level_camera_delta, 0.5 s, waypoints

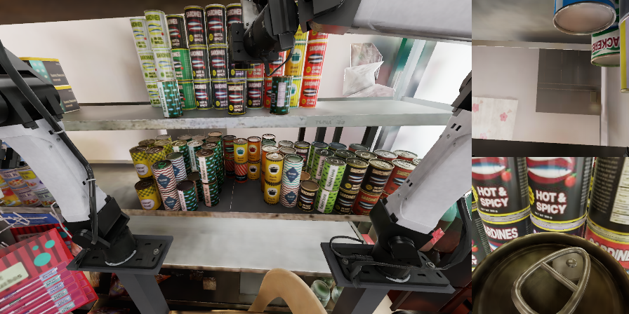R 20 -35 491, -25 15 96, 97 -1 26, 52. L -556 189 395, 10 55 83, -100 4 9, 92. Camera 407, -1 46 89, 100 3 0

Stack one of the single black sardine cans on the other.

R479515516494496498459 L500500500500500500501
